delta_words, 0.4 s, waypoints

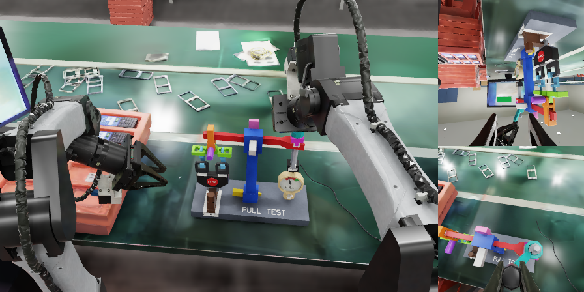R 135 434 602, -9 66 75, 99 3 10, 18. L -117 540 550, 81 57 14, -16 -2 99, 36. Camera 730, 0 64 76, 100 0 0

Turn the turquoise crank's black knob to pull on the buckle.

R left 2 down 1 away 12 cw 2 close 18 L right 0 open 1
